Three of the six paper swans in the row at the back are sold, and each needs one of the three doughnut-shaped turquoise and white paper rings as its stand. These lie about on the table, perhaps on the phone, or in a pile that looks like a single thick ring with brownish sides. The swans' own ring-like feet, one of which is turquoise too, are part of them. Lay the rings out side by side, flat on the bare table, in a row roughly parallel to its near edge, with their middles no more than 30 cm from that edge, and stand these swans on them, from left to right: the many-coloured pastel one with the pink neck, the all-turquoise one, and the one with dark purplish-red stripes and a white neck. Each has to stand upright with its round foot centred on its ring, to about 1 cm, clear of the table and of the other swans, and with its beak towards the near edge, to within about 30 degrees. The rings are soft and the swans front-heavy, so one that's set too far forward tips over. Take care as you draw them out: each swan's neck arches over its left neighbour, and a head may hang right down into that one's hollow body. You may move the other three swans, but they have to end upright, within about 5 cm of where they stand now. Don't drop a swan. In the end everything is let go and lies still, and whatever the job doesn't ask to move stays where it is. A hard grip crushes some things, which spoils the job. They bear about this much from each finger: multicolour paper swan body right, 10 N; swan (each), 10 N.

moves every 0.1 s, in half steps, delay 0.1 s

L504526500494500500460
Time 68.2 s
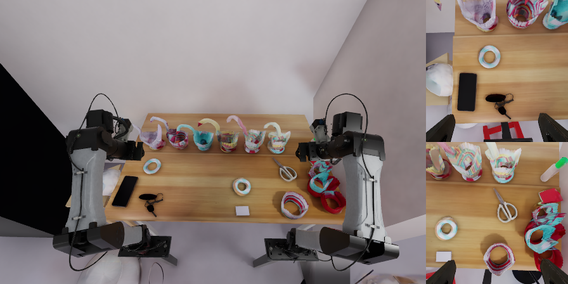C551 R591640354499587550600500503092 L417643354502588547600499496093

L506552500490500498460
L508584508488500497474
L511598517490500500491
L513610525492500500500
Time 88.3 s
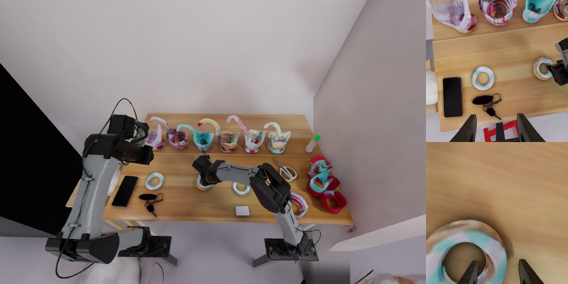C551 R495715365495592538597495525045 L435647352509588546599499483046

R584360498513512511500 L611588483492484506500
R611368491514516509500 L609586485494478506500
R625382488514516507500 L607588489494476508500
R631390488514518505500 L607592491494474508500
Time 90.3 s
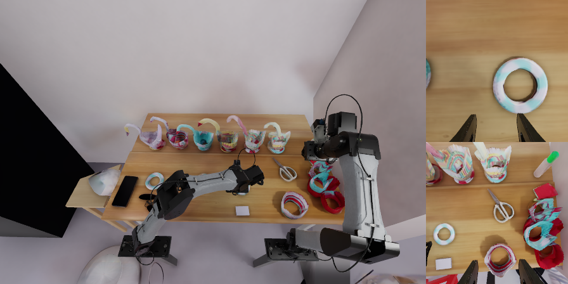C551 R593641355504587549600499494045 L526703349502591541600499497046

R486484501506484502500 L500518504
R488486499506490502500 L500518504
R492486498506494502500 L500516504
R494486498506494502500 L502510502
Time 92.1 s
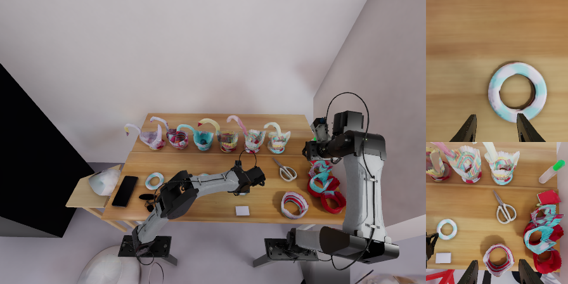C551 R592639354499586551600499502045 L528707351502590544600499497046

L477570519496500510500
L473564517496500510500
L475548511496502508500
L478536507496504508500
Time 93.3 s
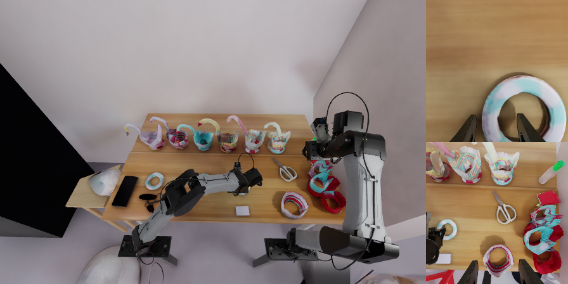C551 R592639355499586551600499502045 L528717356502590544600499497046

L494506496
L496504496
L496504498
L498502498
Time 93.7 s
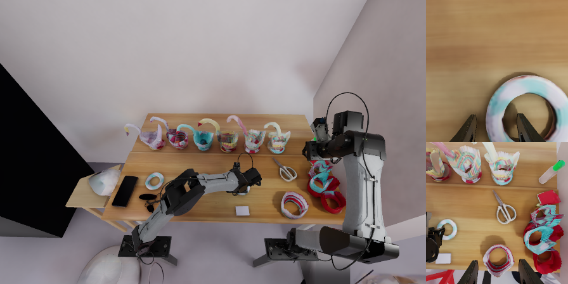C551 R592639355499586551600499502045 L527718355502590543600500496046

hold
hold
L498502500500498500466
L498502502500498500466
L504486504502498496484
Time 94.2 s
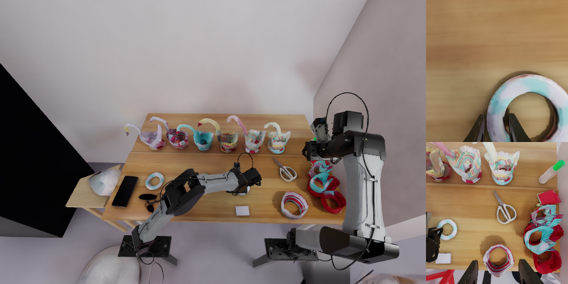C551 R592639355499586551600499502045 L527718355501590543600500496021

L510468508504498492500
L506456510504498492500
L502444510504498492500
L496442508504498494500
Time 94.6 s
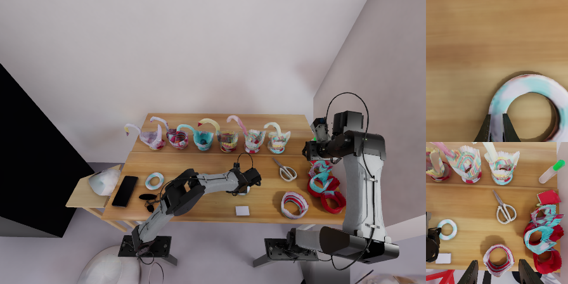C551 R592639355499586551600500502045 L526718355501591542600501497014

L494438506504498494500
L498436506504500492500
L502436508506500490500
L504438508506500490500
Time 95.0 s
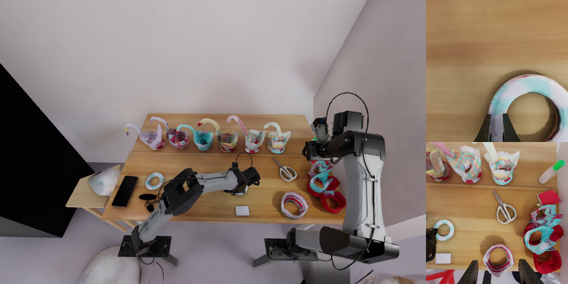C551 R592639355499586551600500502045 L523717355497591541600504497014

L504442506506500490500
L506448506506500490500
L508450508506500490500
L506452508506500490500
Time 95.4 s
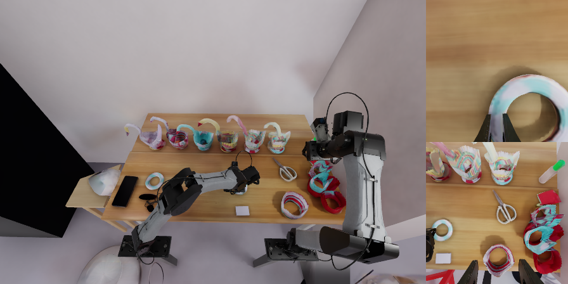C551 R592639355499586551600500502045 L523715355497591541600504497014

L508452508506500490500
L508458506504500492500
L506476504502500494500
L504490504
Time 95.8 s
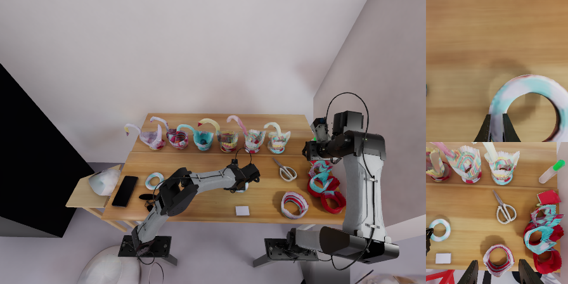C551 R592639355499586551600500502045 L523710355500591542600501497014

L504496504
L504496502
L506496500
L506496500
L506496500
L506496500
L504496500
L504496500
L504496500
L504496502
L504496502
L504496502
L504496502
L504496502
L504496500
L502498500
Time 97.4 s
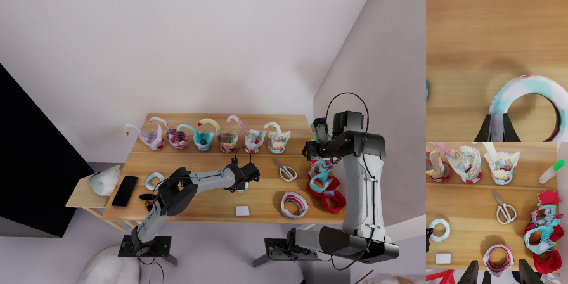C551 R592639355499586551600500502045 L523709356501591542600501497014

hold
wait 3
L468498500500498504500
L434498501498496506500
L390498503498496508500
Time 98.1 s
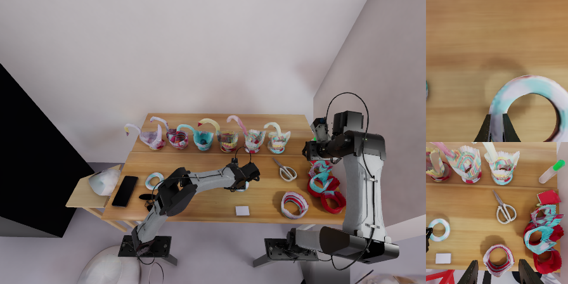C551 R592639355499586551600500502045 L522708356502590543600499497014

L360508503496496510500
L344514502493498512500
L342514498493500512500
L342514498494502510500
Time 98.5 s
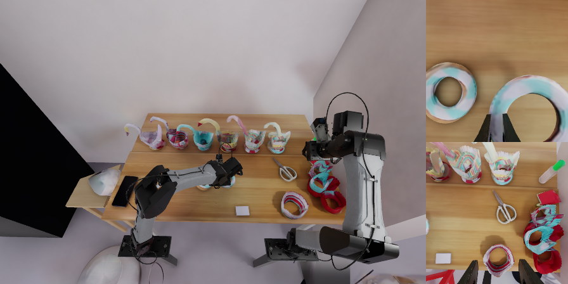C551 R592639355499586551600500502045 L500703359501590545600498503014

L344518496494504510500
L344526494491506512500
L346534492489508511500
L348548487487510511500
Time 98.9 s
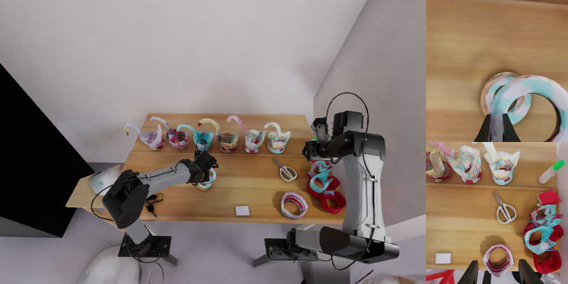C551 R592639355499586551600500502045 L475700362500589547600497506014

L349558483485510511500
L361574475483512513500
L375584472481514511500
L409592470480518509500
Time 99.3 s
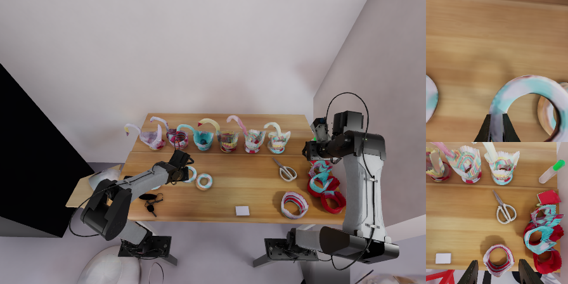C551 R592639355499586551600500502045 L453704364498588547600498508014

L436594467480520507500
L473580477486522503500
L489574479490518504500
L497564474488514503500
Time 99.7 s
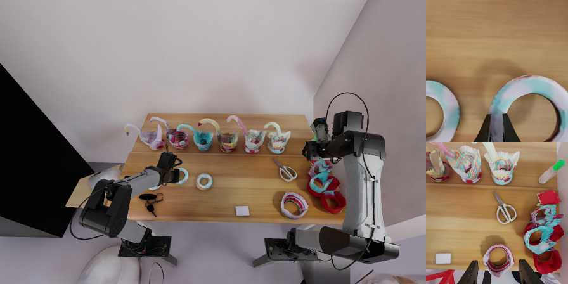C551 R592639355499586551600500502045 L444711366500587549600499502014

L494556466482508503500
L490554461480504503500
L490550463482502503500
L490550463482502503500
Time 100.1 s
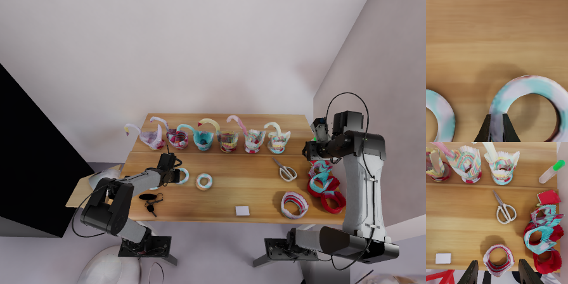C551 R592639355499586551600500502045 L445712367502587550600499498014

L490550463482502503500
L491540470486502503500
L497522484492502502500
L498508492
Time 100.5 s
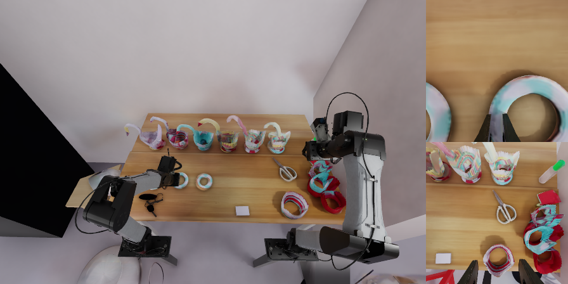C551 R592639355499586551600500502045 L444717363501590544600500497014

L500504498
hold
hold
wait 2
R486520505498502502491 L500500498500498500533
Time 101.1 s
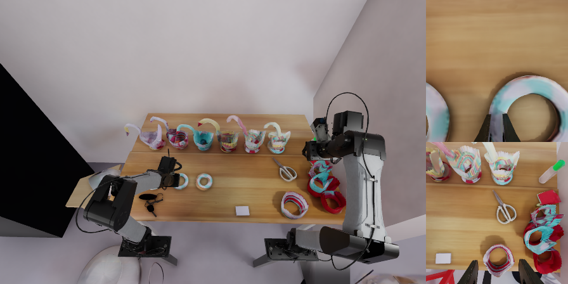C551 R592639355499586551600500502045 L444718363501590543600500496014

R469540511496502502491 L498502498500498500533
R452566530500508498500 L502478508504498500516
R448578547504516494500 L505456520510498498500
R447586565510528491500 L503426528514498497500
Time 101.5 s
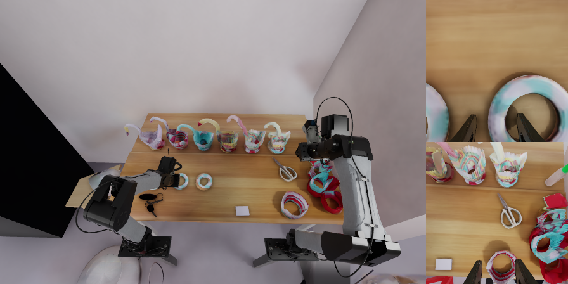C551 R585646359499585553600499503037 L444718362502591543600500496046

R454588580517538487500 L502394542520498495500
R461588592523548485500 L493350554528496493500
R469592601525554483500 L485322551530496493500
R475596605525556481500 L468312534526498495500
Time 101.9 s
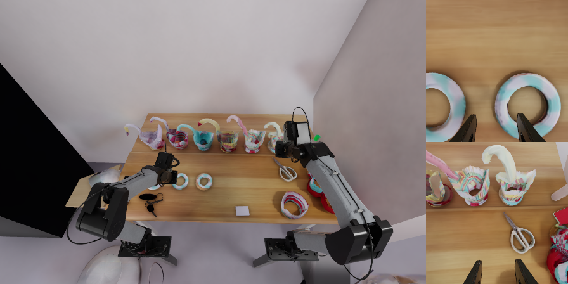C551 R574658375510575565599494491037 L442707363501590543600500499046

R479592603527556477500 L455310520524500497500
R483586603529556477500 L448312507522504499500
R483584601529554477500 L446314503520506499500
R491576598529550477500 L444314501520508499500
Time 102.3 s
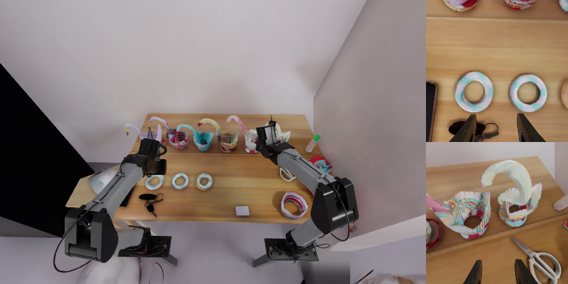C551 R566674395532562572594490467037 L432682362498589546600500503046

R493554598533546480500 L444316499520510501500
R504522582535538486500 L448324495520512501500
R513506567533532490500 L454330494520514503500
R512494539520522491500 L471372481508516500500
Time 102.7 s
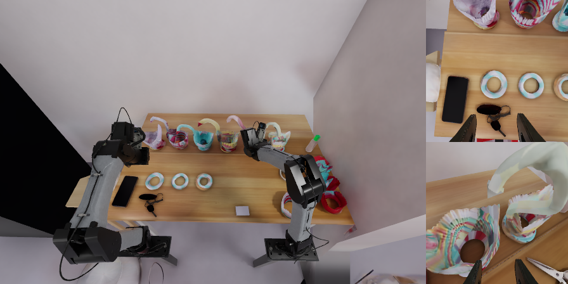C551 R564686410550548572585489448037 L421656359498587548600500503046

R509492520510514494500 L485408469498520498500
R507492512506510496500 L499444480500516498500
R504494510506506496500 L504460498508514500500
R502498510504506496500 L508470504510510500500
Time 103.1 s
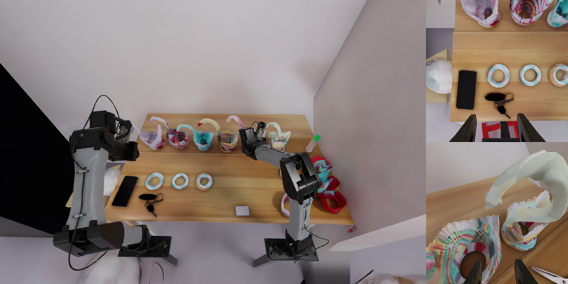C551 R565685413555543572582491443037 L417645354501589545600500498046

R502500508502504496500 L506472502508506500500
R502504508 L504472502508504498500
R500502504 L504472502510502498500
L502478502508502500500
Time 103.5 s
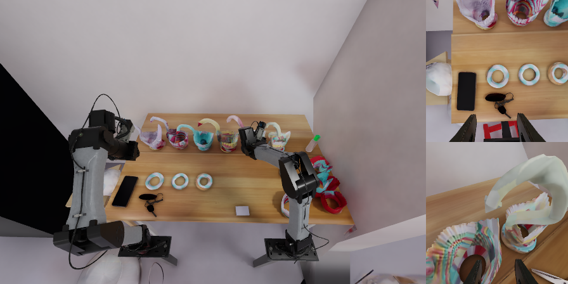C551 R566685414557541571580490441037 L417644355503589546600499495046

L502488500
L502490498
L502494498
L502494498
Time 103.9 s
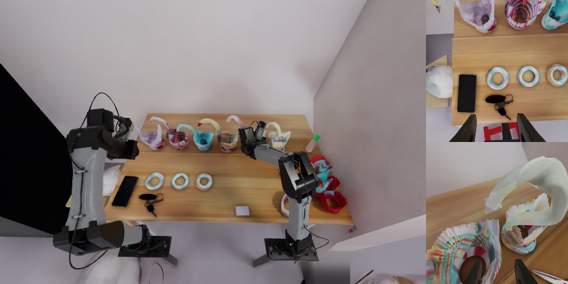C551 R566685414557541571580490441037 L417642355503588547600499495046

L502496498
hold
hold
hold
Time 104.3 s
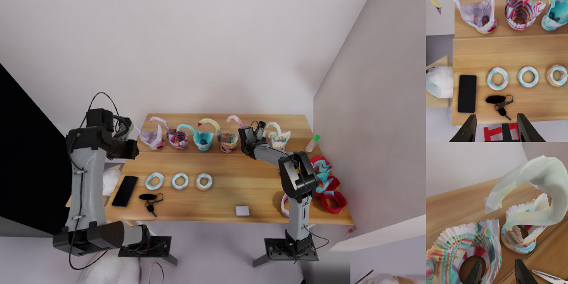C551 R566685414557541571580490441037 L417642355503588548600500495046

hold
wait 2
R506510504498500500500
R512518507
R517528511
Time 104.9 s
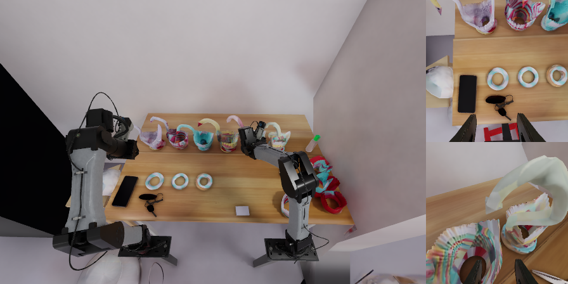C551 R566686414557540571580491441037 L417641355503588548600500495046

R519532513496500500500
R525538515494500500500
R527542517494500500500
R521534519
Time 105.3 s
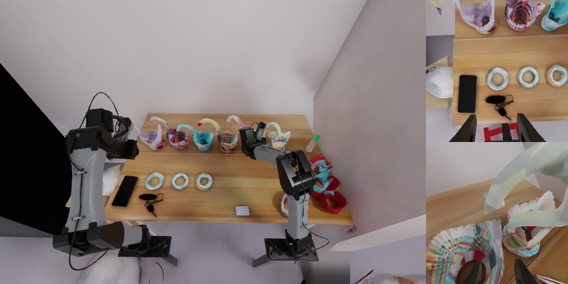C551 R568690417558540571579491440037 L417641355503588548600500495046

R517528519
R511516519498496502500
R507508516500496504500
R506506510
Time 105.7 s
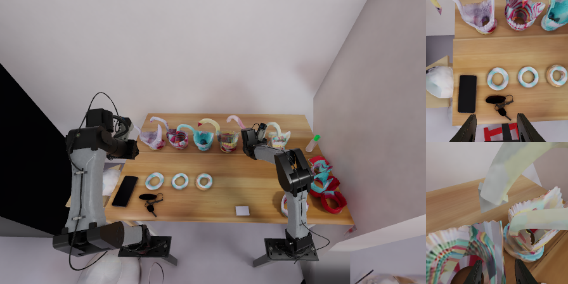C551 R570694419559540570579490440037 L417641355503588548600500495046

R504504508
R504504504
R504504504
R504506502
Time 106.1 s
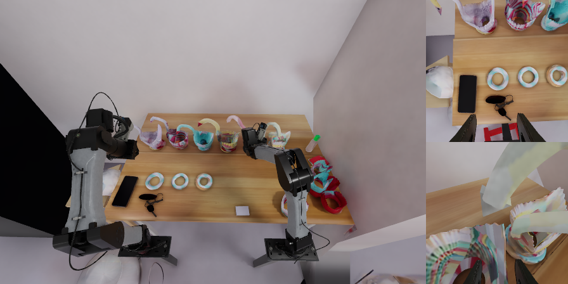C551 R570694420558540571580491440037 L417641355503588548600500495046

R504504502
R504504502
hold
hold
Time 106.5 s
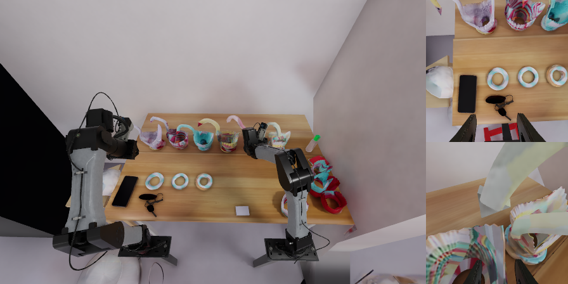C551 R571694420557541571580491441037 L417641355503588548600500495046

hold
hold
R500502500500500498473
R500500500500500498473
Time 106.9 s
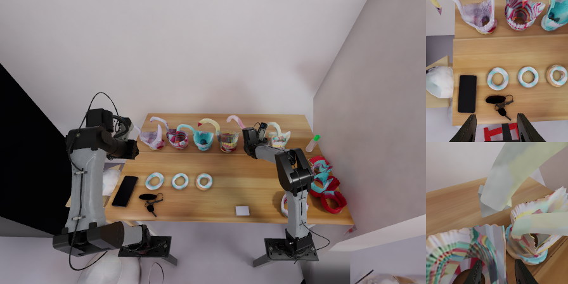C551 R571694421557541571580491441029 L417641355503588548600500495046

R500502498500500498488
hold
hold
R500502496
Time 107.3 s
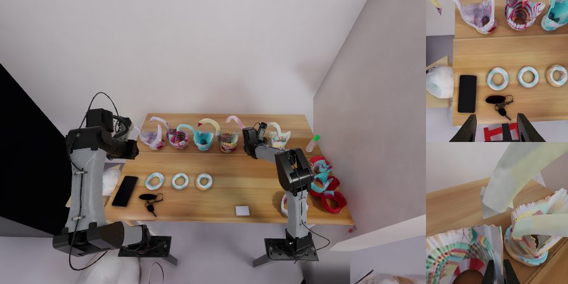C551 R571694421557541572581491441012 L417641355503588548600500495046

R500502496
R500502496
R502502496
R502502496
R502504496
R502504496
R502502496
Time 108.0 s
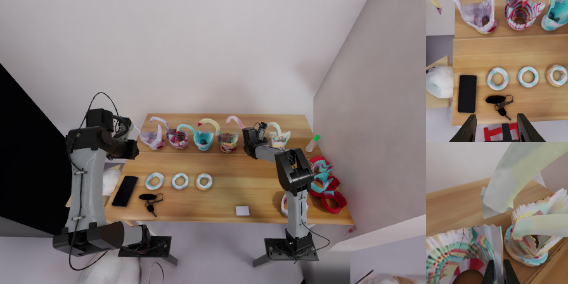C551 R571694421557541572581491441012 L417641355503588548600500495046

R502502496
R502502498
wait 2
R500492496
R500484494502500502500
R499480484
R497476472500498500500
R498472466
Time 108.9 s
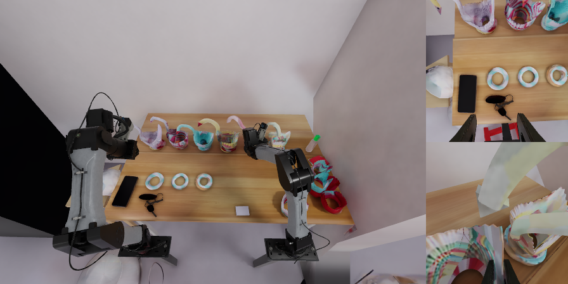C551 R571694420557541571580490441012 L417642355503588548600500495046

R498468466500500502500
R493466470
R491464472
R491464482
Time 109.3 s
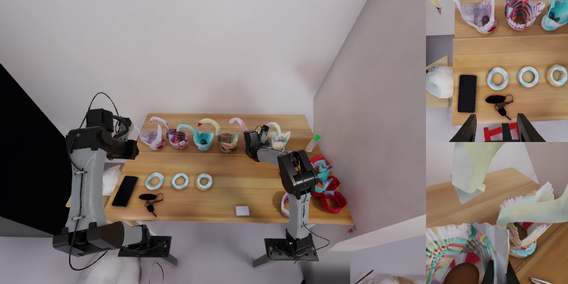C551 R573694415558542570580489440012 L417642355503588548600500495046

R491464490
R490466494
R490466494
R490466494
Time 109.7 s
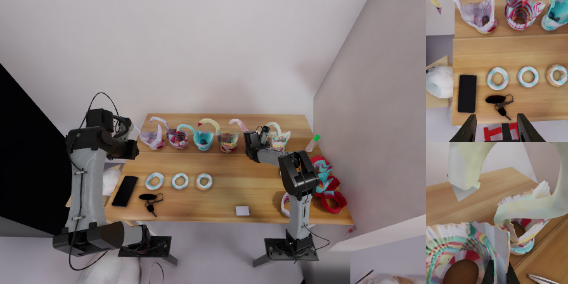C551 R573694413558542570579490440012 L417642355503588548600500495046

R490468496
R492470498
R496476500
R500484502
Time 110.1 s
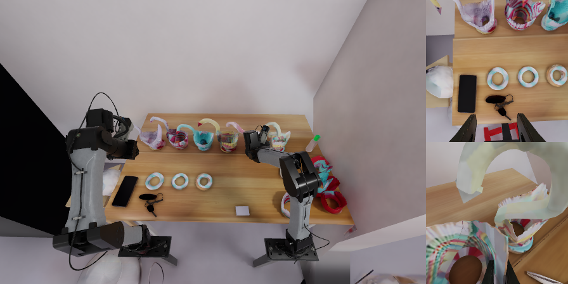C551 R572691412557542570580490441011 L417642355503588548600500495046

R500492502
R500496502
R500496502
R500496502
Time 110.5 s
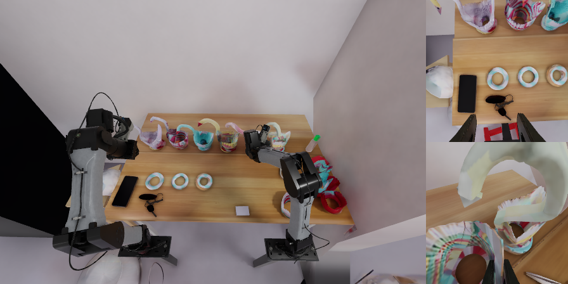C551 R572690412557542571580490441011 L417642355503588548600500495046

R500496502
R500496502
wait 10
R498488504504500500500
R498480506
R498478504
R498480504
R498480502
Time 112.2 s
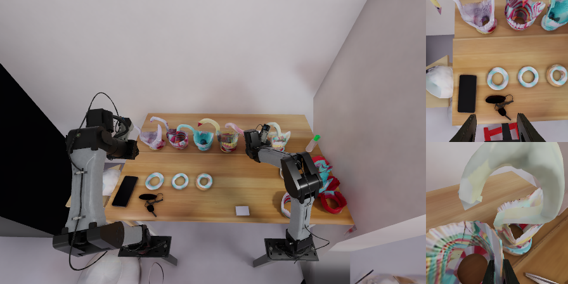C551 R572689412557541571580490441011 L417642355503588548600500495046

R498482500
R498486500500500500500
R498488498
R498492500
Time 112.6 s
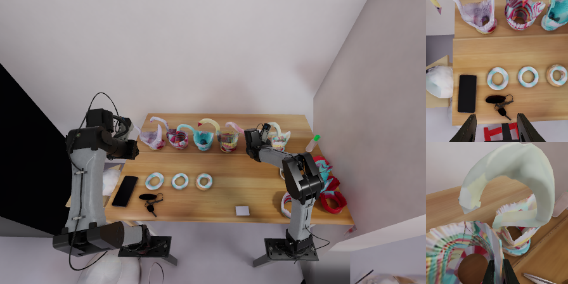C551 R572687412557541571580491441011 L417642355503588548600500495046

R496492502
R496496502
R496496502
R496496502
R496496502
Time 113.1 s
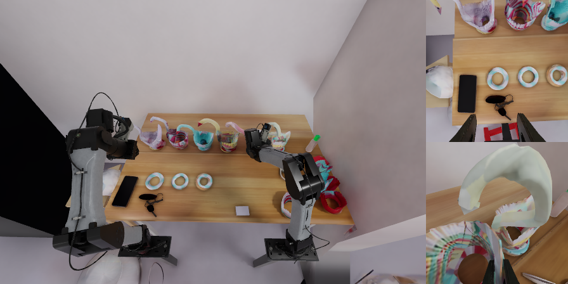C551 R572687412558541571580490441011 L417642355503588548600500495046

R496494504
R498494504
R500496504
R500500500
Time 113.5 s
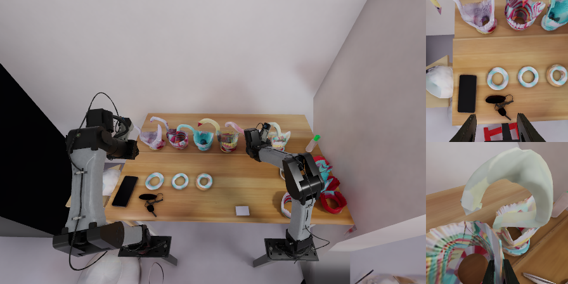C551 R572686412557541571580490441011 L417642355503588548600500495046

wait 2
R496494494
R493486488
R489484473500498500500
R486484463
R487498441
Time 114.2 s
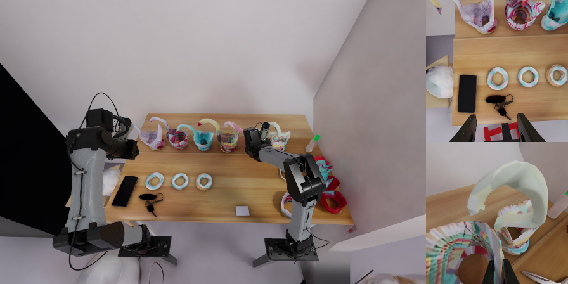C551 R570683410556540572581491442011 L417642355503588548600500495046

R490518423
R486530409494502500500
R483530401
R483526401498504504500
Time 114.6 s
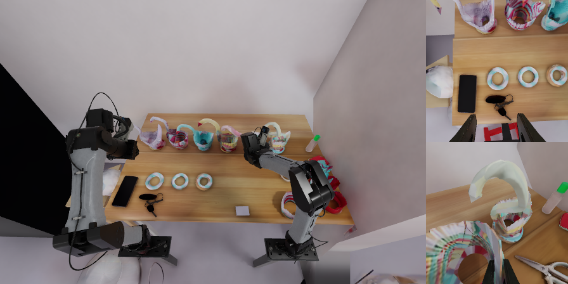C551 R566681399555540573582490444011 L417642355503588548600500495046

R487526403500504506500
R500530418500508508500
R509534430496510510500
R520540451491514514500
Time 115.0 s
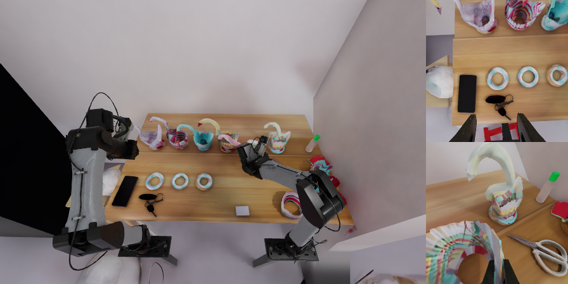C551 R562681385553542573583491444011 L417642355503588548600500495046

R528542463489514517500
R531546481487512521500
R532546494485510525500
R532548502483508525500
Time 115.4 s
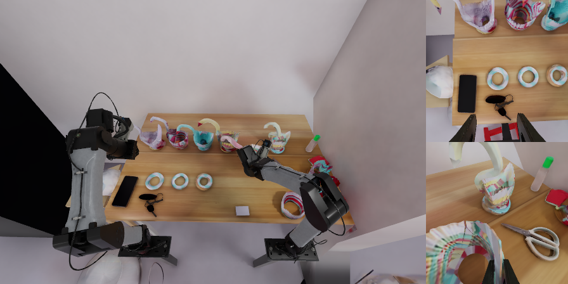C551 R565684381554549568580494441011 L417642355503588548600500495046

R524546505483506525500
R512542505483502523500
R506540504485502519500
R500538500487500515500
